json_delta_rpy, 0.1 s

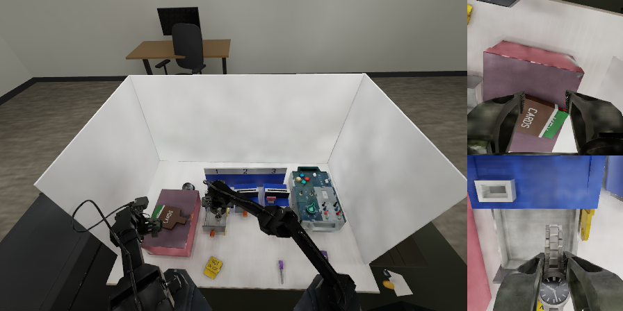R 352 150 100, -3 1 -100, -1 -100 -1, 18. L 180 406 227, 9 1 -100, -18 98 -1, 50. Camera -123 36 1010, 69 4 -72, 3 -100 -3

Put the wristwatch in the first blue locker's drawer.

{"right": {"position": {"x": 3.0, "y": 0.0, "z": -3.1}, "rotation": {"roll": -0.1, "pitch": 0.1, "yaw": 0.0}, "grip": 0.06}}
